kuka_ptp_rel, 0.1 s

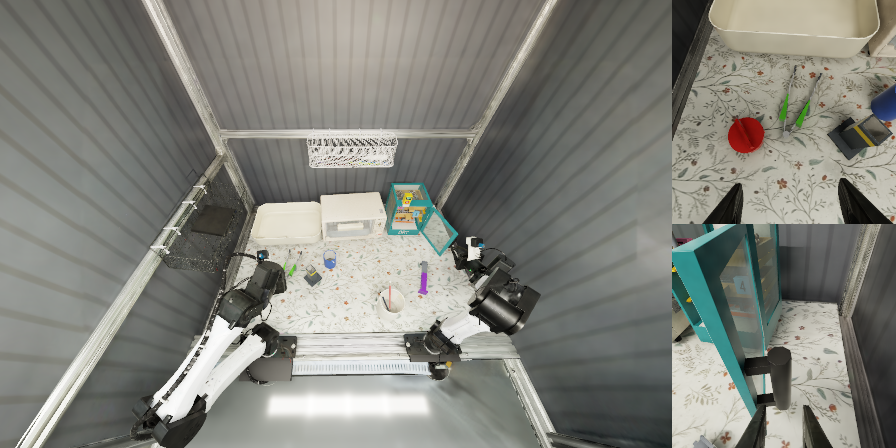R joints -49 91 34 30 -56 -23, 342 -480 139, 95 17 -27, 18 -98 -1, 25. L joints -29 37 47 -61 -26 -29, 194 282 208, 69 11 -71, 16 -99 1, 61. Camera -115 49 882, 63 0 -77, -1 -100 -1

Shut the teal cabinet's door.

R: PTP_REL {A1 0.52, A2 0.51, A3 0.46, A4 0.39, A5 0.46, A6 0.38}
R: GRIP(26.0)
L: GRIP(60.3)
